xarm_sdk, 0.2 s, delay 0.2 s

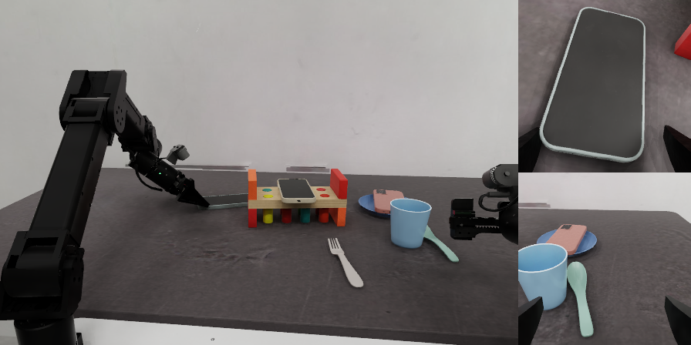R 235 -309 119, 97 -4 -22, -4 -100 3, 88. L 521 249 18, 25 -72 -64, -88 -45 17, 88. Camera -355 3 346, 96 10 -27, 10 -99 0
right.set_servo_cartesian([234.9, -308.8, 118.6, 172.7, -77.0, 5.0])
right.set_gripper_position(850)
left.set_servo_cartesian([521.4, 248.7, 18.3, 165.2, -48.2, -51.6])
left.set_gripper_position(850)

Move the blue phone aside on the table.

left.set_servo_cartesian([519.0, 247.2, 17.4, 164.4, -47.9, -51.2])
